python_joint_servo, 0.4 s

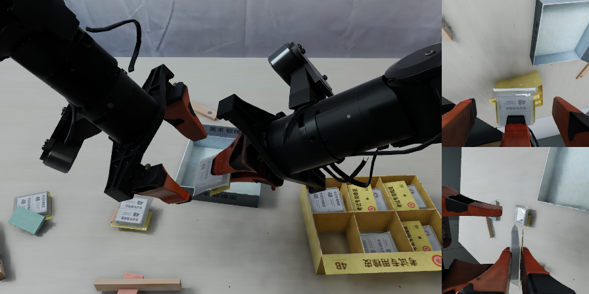R joints 26 94 -51 75 39 -30, 285 -10 150, 21 75 -63, 6 -65 -76, 9. L joints -17 97 -68 -40 55 -82, 289 37 153, 5 -57 -82, 97 -15 16, 81. Camera -11 -12 476, 71 2 -71, 2 -100 -1
right.servo_j([0.456, 1.639, -0.883, 1.306, 0.687, -0.519])
right.gripper.move(0.009)
left.servo_j([-0.303, 1.696, -1.192, -0.704, 0.955, -1.428])
left.gripper.move(0.081)

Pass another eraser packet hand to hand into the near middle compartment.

right.servo_j([0.293, 1.540, -0.844, 1.168, 0.851, -0.493])
right.gripper.move(0.000)
left.servo_j([-0.250, 1.708, -1.228, -0.552, 1.055, -1.261])
left.gripper.move(0.082)
